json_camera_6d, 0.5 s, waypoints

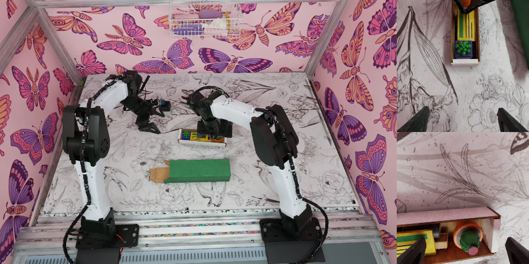R 74 13 981, 19 38 90, 98 0 -20, 88. L -151 -35 954, 57 49 66, -11 84 -52, 78. Camera 877, 0 -54 -84
{"right": {"position": [0.074, 0.013, 0.981], "rotation": [0.075, -0.924, 0.374, 0.979, -0.002, -0.203], "gripper": 0.088}, "left": {"position": [-0.151, -0.035, 0.954], "rotation": [0.815, -0.223, -0.535, -0.113, 0.844, -0.524], "gripper": 0.078}}

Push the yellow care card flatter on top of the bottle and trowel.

{"right": {"position": [0.091, 0.010, 0.971], "rotation": [0.071, -0.918, 0.391, 0.973, -0.022, -0.229], "gripper": 0.089}, "left": {"position": [-0.151, -0.035, 0.954], "rotation": [0.815, -0.223, -0.535, -0.112, 0.845, -0.523], "gripper": 0.078}}
